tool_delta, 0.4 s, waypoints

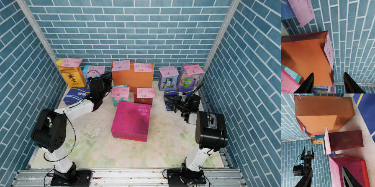R 180 716 546, -77 17 62, 11 99 -13, 50. L -190 612 647, 19 13 97, 12 -99 11, 53. Camera 874, 1 77 64, 100 -1 0

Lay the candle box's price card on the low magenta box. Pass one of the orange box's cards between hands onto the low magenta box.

R493473503510493498499 L486531517487498479499
